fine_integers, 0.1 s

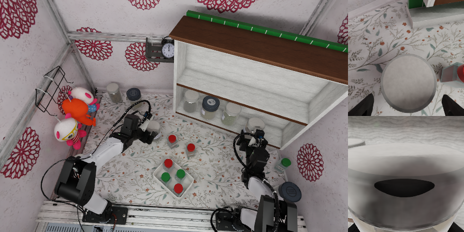R 371 -374 182, 98 -17 -13, -17 -99 1, 80. L 403 142 119, 61 -40 -68, -55 -84 0, 92. Camera -91 -3 982, 57 2 -82, 5 -100 1
37121,-37368,18200,22730,-1905,19844,8025,40256,14248,11913,25736,-7670,11233,9230

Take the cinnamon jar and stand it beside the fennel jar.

40214,-37796,18980,22035,-1945,20478,6584,42411,12975,12087,25449,-7649,11826,9340
